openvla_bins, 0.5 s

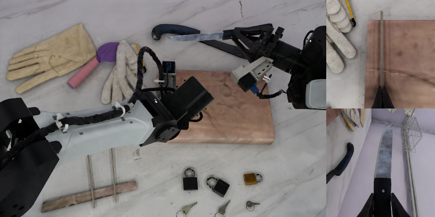R 173 -171 722, -84 -48 25, -10 -32 -94, 26. L 6 -3 756, 1 -18 98, 100 4 0, 2. Camera 723, 2 -44 -90

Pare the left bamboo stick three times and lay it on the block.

128 128 128 128 128 128 0 128 128 128 128 128 128 0
